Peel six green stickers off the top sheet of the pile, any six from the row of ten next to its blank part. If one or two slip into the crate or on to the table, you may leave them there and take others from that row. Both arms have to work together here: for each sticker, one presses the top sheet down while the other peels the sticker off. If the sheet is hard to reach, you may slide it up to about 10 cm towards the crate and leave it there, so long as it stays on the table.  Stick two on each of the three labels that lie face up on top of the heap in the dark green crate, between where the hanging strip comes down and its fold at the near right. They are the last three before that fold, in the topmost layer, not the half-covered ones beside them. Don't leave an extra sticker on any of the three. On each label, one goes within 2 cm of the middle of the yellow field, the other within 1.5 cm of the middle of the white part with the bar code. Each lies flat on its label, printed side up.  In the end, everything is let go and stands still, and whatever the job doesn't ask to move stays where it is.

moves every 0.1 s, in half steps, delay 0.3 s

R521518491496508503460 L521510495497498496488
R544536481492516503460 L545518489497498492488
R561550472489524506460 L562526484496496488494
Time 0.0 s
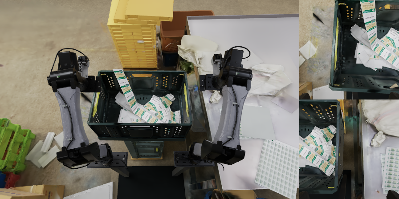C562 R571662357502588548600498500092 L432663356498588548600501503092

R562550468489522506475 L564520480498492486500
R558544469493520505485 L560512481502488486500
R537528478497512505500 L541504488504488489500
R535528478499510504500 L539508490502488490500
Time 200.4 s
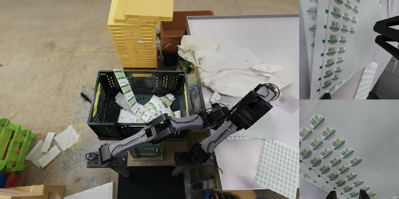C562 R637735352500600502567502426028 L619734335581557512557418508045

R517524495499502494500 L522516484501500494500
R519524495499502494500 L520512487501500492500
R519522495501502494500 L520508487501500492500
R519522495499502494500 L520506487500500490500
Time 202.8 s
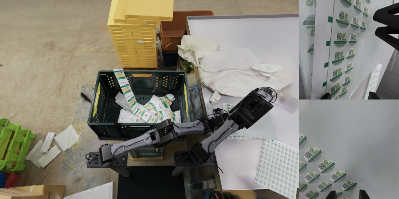C562 R641744352503600502566500425028 L624743333583554512554416506045

L491520493497502507500
L493520493497502507500
L493520493497502507500
L493520493497502507500
L493520493497502507500
L493520493497502507500
L493518493497502505500
L493516493
L493516493
L493516493
L493516493497502505500
L493516493497502505500
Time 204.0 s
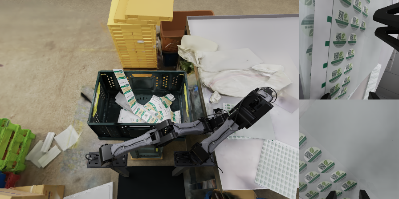C562 R641744352503600502566500425028 L624743333584553512553415506045

L493516493497502505500
L493516493497502505500
L493516493497502507500
L493516493497502507500
L493516493497502505500
R497508496 L493520493497502505500
R497514492499500504500 L493524493497502507500
R497518490 L493528493497502507500
R495522491497500507500 L493526493497502505500
R490528489495500507500 L493526493497502505500
R489532492495498507500 L493526493497502505500
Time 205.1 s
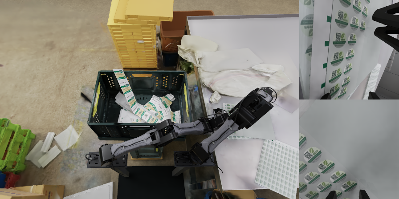C562 R641744351503600502566500424028 L624743333584553512553415506045

R486536490493498509500 L493528493497502507500
R486536490493498509500 L493528493497502507500
R489532492495498507500 L493526493497502507500
R489526494497498507500 L493526493497502505500
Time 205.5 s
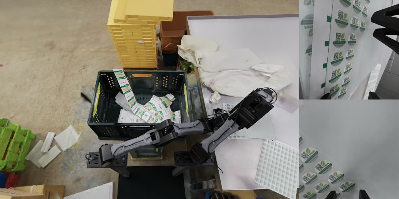C562 R641745351502600502565500424028 L624743333584553512553415506045

R491522493497498505500 L493526493497502507500
R491522493497498505500 L493528493497502507500
R491522493497498505500 L493526493497502505500
R491522493497498507500 L493526493497502505500
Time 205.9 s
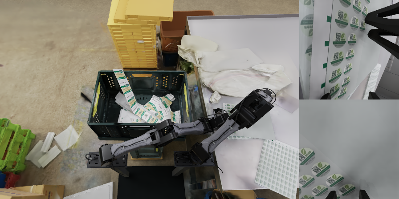C562 R640746351501600501565500424028 L624743333584553512553415506045

R491520493497498505500 L493526493497502507500
R493514495 L493528493497502507500
R495506497 L493526493497502505500
R496506499 L493526493497502507500
R496504499 L493526493497502507500
R498504498 L493526493497502507500
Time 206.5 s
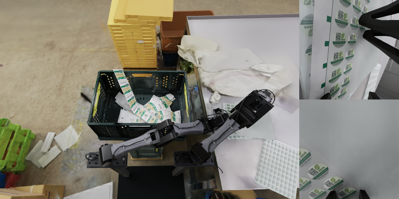C562 R640748350500600500566500425028 L624743333584553512553415506045

R496504499 L493526493497502507500
R498504498 L493526493497502505500
R498504498 L493526493497502507500
R496504499 L493528493497502507500
R498504498 L493526493497502507500
R498504498 L493526493497502505500
R498504498 L493526493497502507500
R498504498500500502495 L493526493497502507500
R498504498500500502495 L493526493497502505500
R498504498500500502495 L493526493497502505500
R496504499500500502495 L493526493497502507500
R496504499500500502495 L493528493497502507500
R496502501500500502495 L493526493497502507500
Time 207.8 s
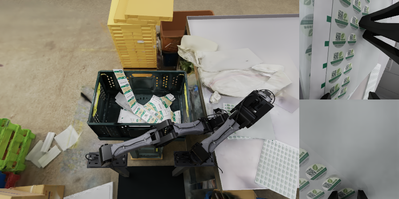C562 R640748350500600499566499425024 L624743333584553512553415506045

R494502501500500502495 L493526493497502505500
R494502503500500502495 L493526493497502505500
R492502503501500504495 L493528493497502507500
R494504503501500504495 L493528493497502507500
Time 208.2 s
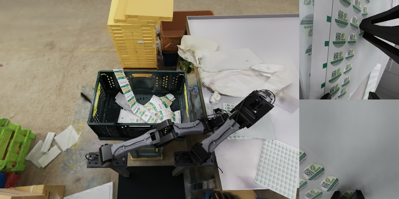C562 R640748349501600499566499425018 L624743333584553512553415506045

R494502501501500504495 L493526493497502507500
R494502503501500504508 L493526493497502507500
R494502503 L493526493497502507500
R494502503 L493526493497502507500
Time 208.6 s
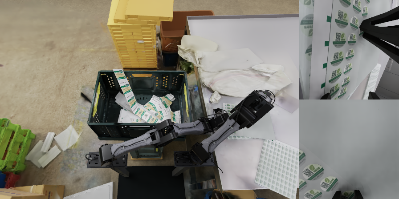C562 R640748349501600499566499425016 L624743333584553512553415506045

R494502501 L493526493497502507500
R494502501 L493526493497502507500
R494502501 L493526493497502507500
R494502501 L493526493497502507500
R494502501 L493526493497502507500
R494502501 L493526493497502507500
R494502503 L493526493497502507500
R494502503 L493526493497502507500
R494502501 L493526493497502507500
R494502501 L493526493497502507500
R494502501 L493526493497502507500
R499492504502500500500 L493526493497502507500
R501480508506500497500 L493526493497502507500
R505468509507500495500 L493526493497502507500
R510456511509502493500 L493526493497502507500
R510452513511500490500 L493526493497502507500
R510448515511500490500 L493526493497502507500
R510448515511500490500 L493526493497502507500
R510448513511500490500 L493526493497502507500
R510448513511500490500 L493528493497502507500
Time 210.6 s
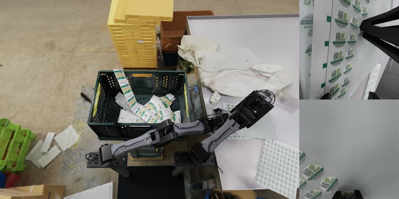C562 R640748349501600499566499425016 L624743333584553512553415506045

R510448513511500490500 L493526493497502507500
R510448513509500491500 L493526493497502507500
R510448513509500493500 L493526493497502507500
R514450512509500491500 L493526493497502507500
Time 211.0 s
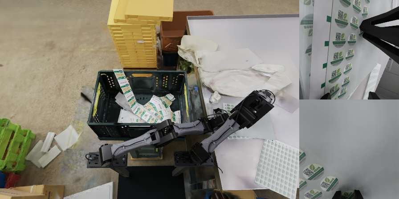C562 R640748349501600499566499425016 L624743333584553512553415506045

R514456510507502491500 L493526493497502507500
R511470508505500493500 L493528493497502507500
R509486503 L493526493497502507500
R506498501 L493526493497502507500
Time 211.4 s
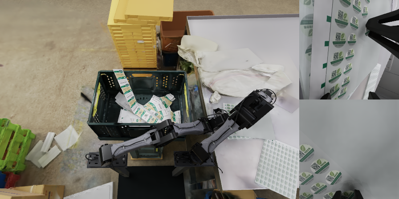C562 R640745350503600502566500425016 L624743333584553512553415506045

R505500503 L493526493497502507500
R505500505 L493526493497502507500
R507498505 L493526493497502507500
R507500503 L493526493497502507500
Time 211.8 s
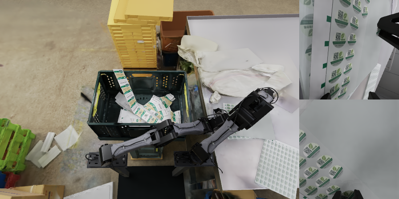C562 R641742351504600503566500425016 L624743333584553512553415506045

R507500503 L493526493497502507500
L493526493497502507500
L493526493497502507500
R500506500 L493526493497502507500
R498506498 L493526493497502507500
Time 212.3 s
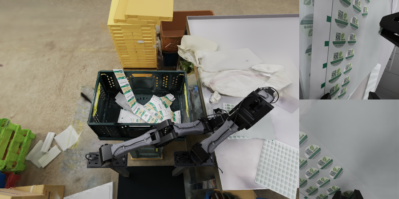C562 R642741351505600504566500425016 L624743333584553512553415506045

R498506498 L493526493497502507500
R503492495 L495510495498502502500
R507478495 L497494496
R511464492 L498468500500502498500
R513454490 L499442504
R510450484 L494414513501500496500
R507444483 L491384522501498494500
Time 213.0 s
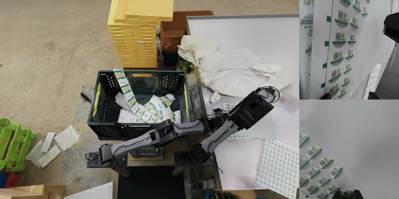C562 R643739352505600504566500425016 L624743333584553512553415506045

R496442486498498500500 L486358528503498491500
R494454489 L493358531504498487500
R493464491 L502360536505496483500
R497472492 L510360541509494478500
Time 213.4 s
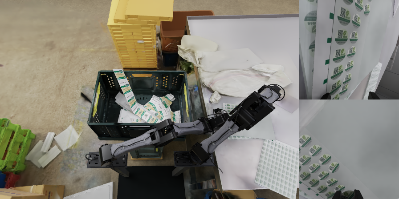C562 R645734351504600503566500425016 L622743331582557510556418508045

R499474496 L512360541509494476500
R502474498 L512358541509494476500
R502478498 L512358541509494476500
R502486498 L516360536510494476500
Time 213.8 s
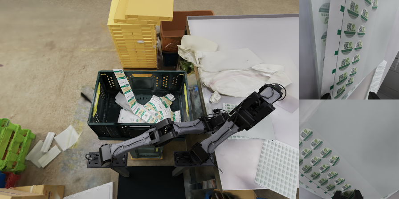C562 R643732350503600502566500425016 L621743331580559508559419508045

R502496498 L520362535512494472500
R495490497498496500500 L517342534512496470500
R489480496 L510338529512498472500
R490478498 L511372519510500476500
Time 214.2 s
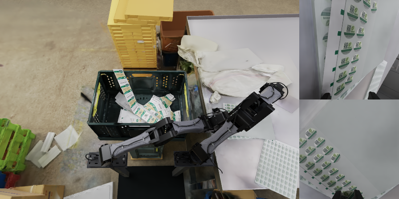C562 R644728350505600504567500425016 L620739333580560509559420509045

R468470501500490500500 L493406509508500485500
R448466502500484500500 L476438504505502493500
R421472502498478502500 L462446500
R399486501495474505500 L460426502507502493500
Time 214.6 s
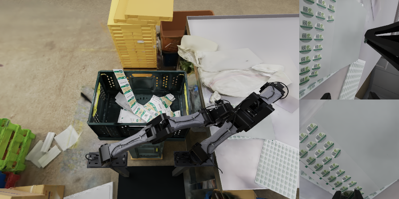C562 R642726349505600504568500426016 L620719337585551512551414508045

R417506501493480507500 L476422504508502489500
R421512498493482507500 L476408502510502484500
R422510496493482507500 L468408501510502484500
R430510495493484507500 L469428499510502488500
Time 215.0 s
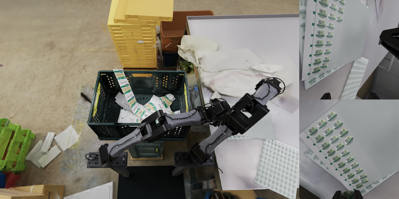C562 R633719350506600506575499433016 L612718336582557511556418510045

R429504501495482505500 L466422501510502488500
R427506499495482505500 L460418502510502488500
R426510493493484505500 L456428501509502493500
R424506495493482505500 L449426500509500493500
